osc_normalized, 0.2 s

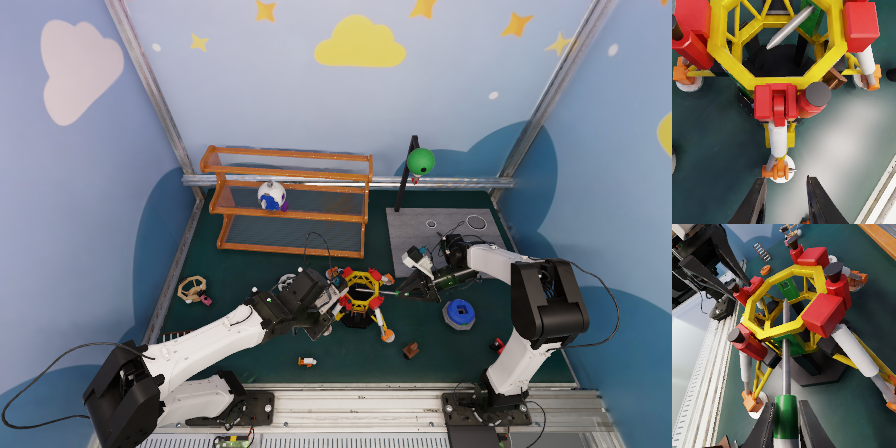R 259 -123 114, -14 89 -44, 88 -9 -46, 16. L 192 79 120, 34 -46 -82, -78 -62 3, 31. Camera -138 74 882, 64 -2 -77, 0 -100 2

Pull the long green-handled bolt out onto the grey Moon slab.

[-0.006, -0.057, -0.002, 0.000, 0.000, 0.000, 0.98, 0.000, 0.000, 0.000, 0.000, 0.000, 0.000, 0.32]
